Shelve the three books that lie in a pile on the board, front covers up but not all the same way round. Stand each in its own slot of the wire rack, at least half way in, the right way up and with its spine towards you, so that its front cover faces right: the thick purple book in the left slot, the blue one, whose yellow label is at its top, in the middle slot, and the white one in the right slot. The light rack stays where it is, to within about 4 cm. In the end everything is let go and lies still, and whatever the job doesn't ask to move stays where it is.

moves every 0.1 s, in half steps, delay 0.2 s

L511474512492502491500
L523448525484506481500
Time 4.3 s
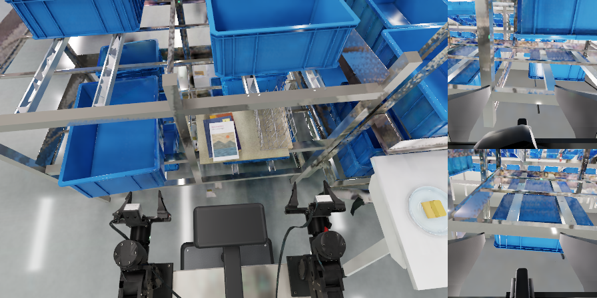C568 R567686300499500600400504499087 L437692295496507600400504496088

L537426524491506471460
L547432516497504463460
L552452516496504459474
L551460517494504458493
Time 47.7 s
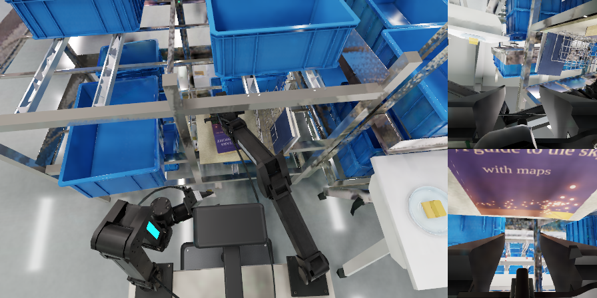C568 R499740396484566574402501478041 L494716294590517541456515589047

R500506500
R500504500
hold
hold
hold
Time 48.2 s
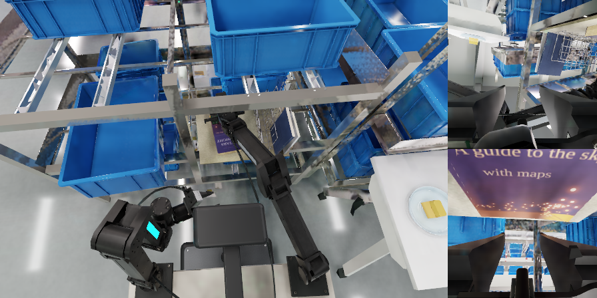C568 R499741396484566574402501478041 L494716294590517541456515589047

R495516515504500501500
R492530530509500502500
R496542523507500501500
R501542514
R502528504500502500500
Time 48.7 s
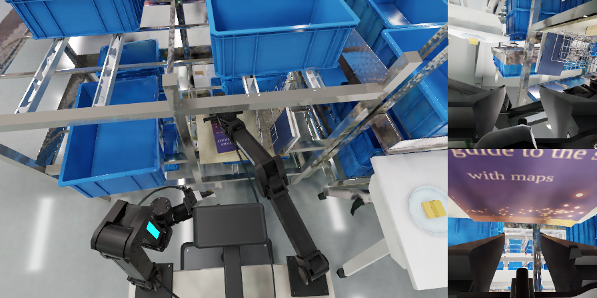C568 R497745399483563576403501478041 L494716294590517541456515589047

R506532490493502499500
R512530468483506496500
R515530449474508493500
R518530436468508491500
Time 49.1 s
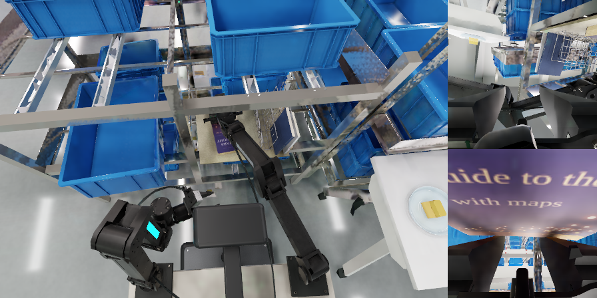C568 R497747401483561578402500478041 L494716294590517541456515589047

R516530432465508491500
R516532429467508493500
R516534426467508493500
R516534426471508494500
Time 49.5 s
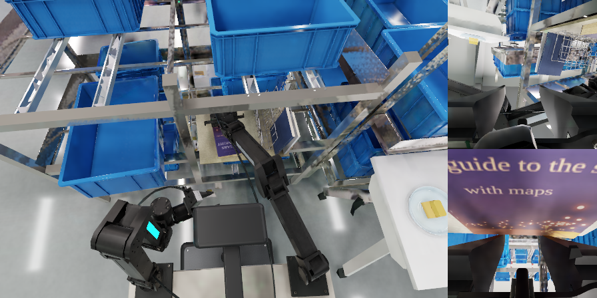C568 R499747394488570571401500483041 L494716294590517541456515589047

R517536422473508495500
R517536425477508496500
R516538426480508496500
R514540438483506496500
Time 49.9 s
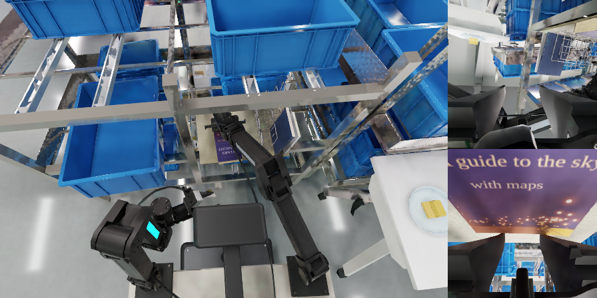C568 R501746386492575565401500488041 L494716294590517541456515589047

R512540449483504496500
R508530460483500496500
R507522464481500497500
R506500471484500497500
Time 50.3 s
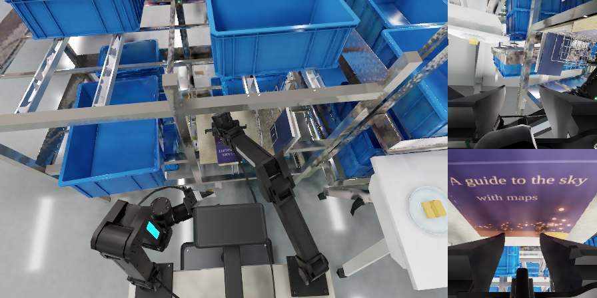C568 R502745381495576565400501491041 L494716294590517541456515589047

R505478478486498498500
R505468485489498498500
R501460496
R502468501
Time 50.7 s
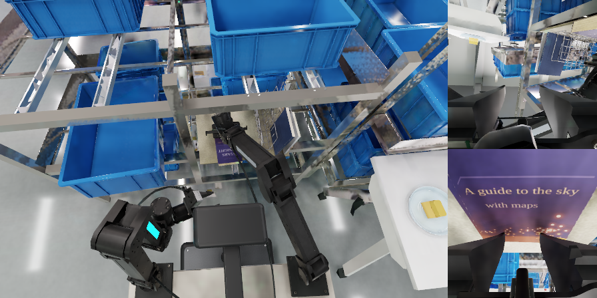C568 R503745377495581559400501490041 L494716294590517541456515589047

R502484501
R503492500
R503492500
R503492500
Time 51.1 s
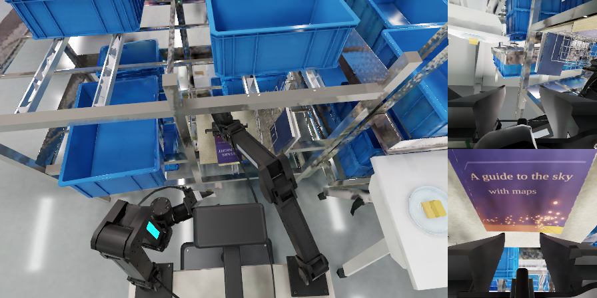C568 R503741377495581558400501490041 L494716294590517541456515589047

R500492500
R500492500
R500494500
R500496500
hold
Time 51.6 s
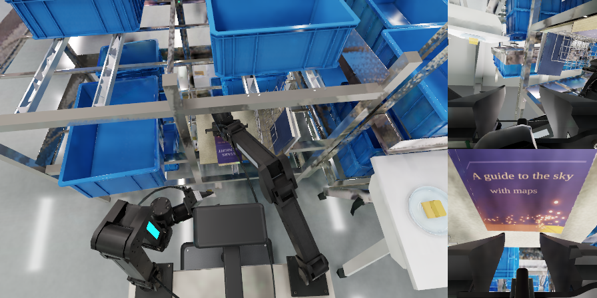C568 R503741377495581558400501490041 L494716294590517541456515589047

hold
hold
R497508521500496500500
R495514546500492500500
R498526551498492499500
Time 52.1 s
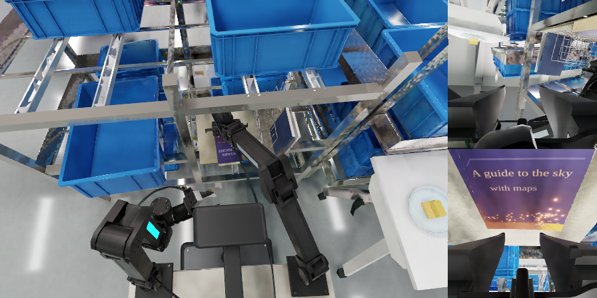C568 R503740378495581558401501490041 L494716294590517541456515589047

R503538539495492496500
R500544518495494496500
R499546504494494498500
R498544499494496498500
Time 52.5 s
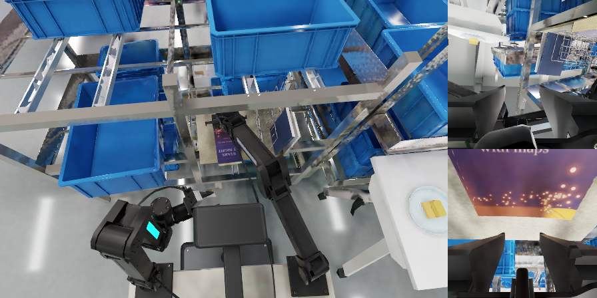C568 R502743387492580559401501486041 L494716294590517541456515589047

R500542497
R503534487491502498500
R504528477489504498500
R507526464483504496500
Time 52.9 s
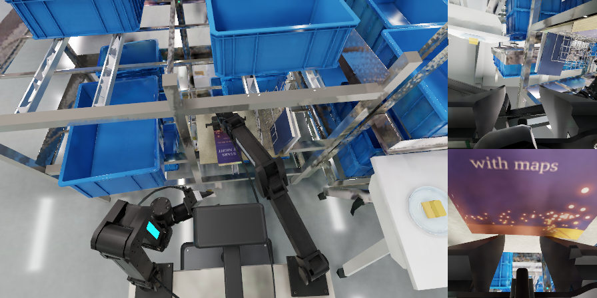C568 R502748388492581558401501485041 L494716294590517541456515589047

R508526457478504495500
R508526460481504494500
R507526461481504494500
R506526463481502494500
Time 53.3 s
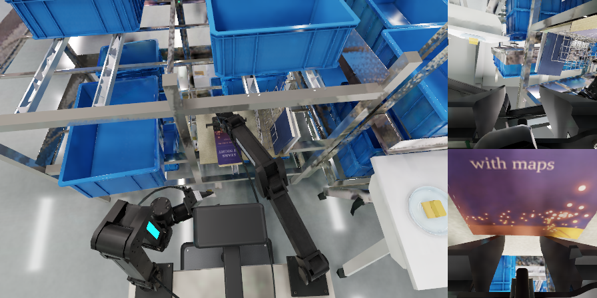C568 R503748386493584555401500487041 L494716294590517541456515589047

R506528460480502496500
R504530464483502496500
R504528461483502496500
R504530459480502496500
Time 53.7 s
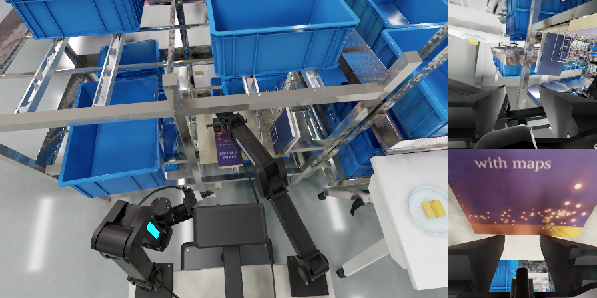C568 R503748384495586551401501489041 L494716294590517541456515589047

R503530463481502497500
R503530469486500498500
R501530474489500498500
R501530474487500497500
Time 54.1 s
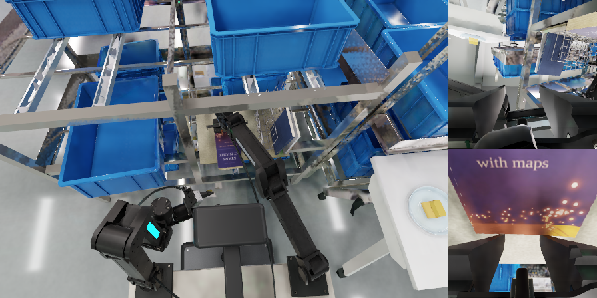C568 R504748381496588548400501491041 L494716294590517541456515589047

R501532474487500497500
R501532474489498498500
R500530476489498498500
R500528476489498498500
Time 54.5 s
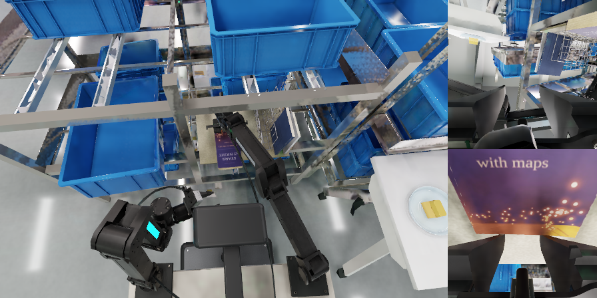C568 R504748381497588548400501491041 L494716294590517541456515589047

R501528477489498498500
R501526477489498498500
R501526477489498498500
R501526477489498498500
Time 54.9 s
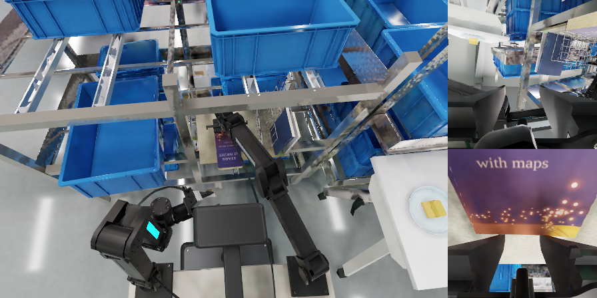C568 R504748381497588548400501491041 L494716294590517541456515589047

R500526479489498498500
R500526479489498498500
R500524479490498499500
R500524479490498499500
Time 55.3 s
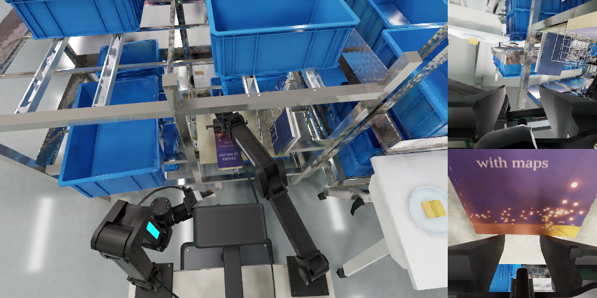C568 R504748381497588547400501491041 L494716294590517541456515589047

R500524479490498499500
R500524479490498499500
R500524479490498499500
R500524479489498498500
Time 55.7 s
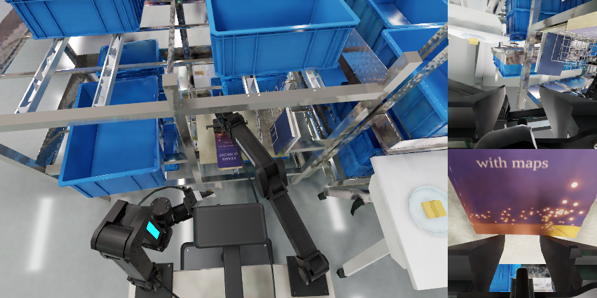C568 R504748381497588548400501491041 L494716294590517541456515589047

R500526479489498498500
R501526477490498499500
R500524479490498499500
R500524479490498499500
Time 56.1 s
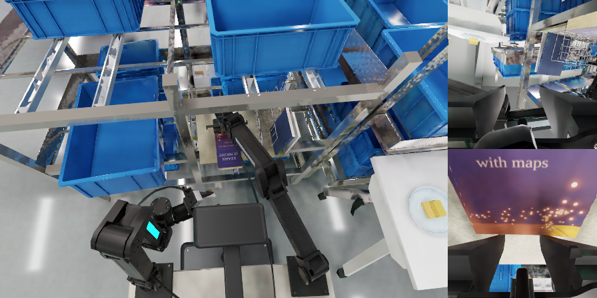C568 R504748381497588548400501491041 L494716294590517541456515589047

R500526479489498498500
R499496483498498499500
R499470489506498500500
R503448487514494499500
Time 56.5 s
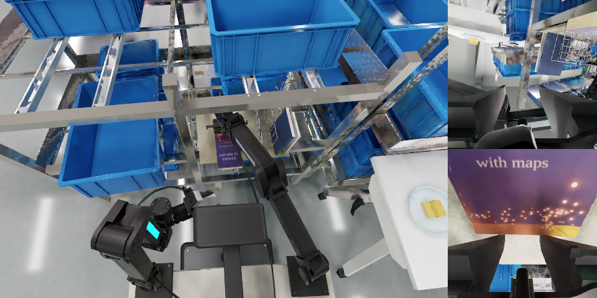C568 R504748381497588547400501491041 L494716294590517541456515589047

R507428495525490498500
R515410492534480497526
R520398489542474497526
R523398488546470495514
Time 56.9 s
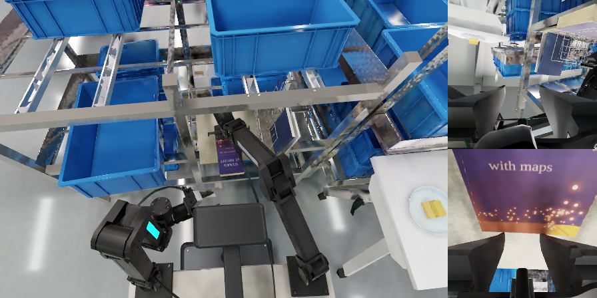C568 R506745371497588546401503486047 L494716294590517541456515589047

R521402491548468496500
R512420508538478499500
R513424509538478499500
R522424495542472497500
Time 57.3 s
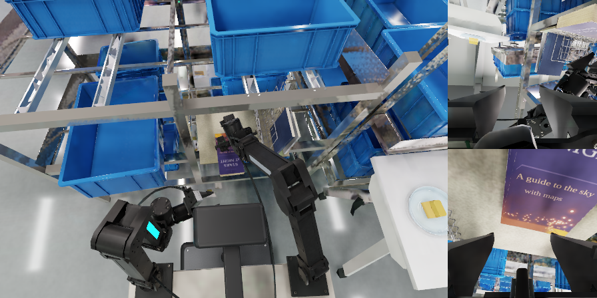C568 R511736361490581557406510468066 L494716294590517541456515589047

R526422491546468495500
R521420497549468495500
R518426500551466493500
R518430500551466493500
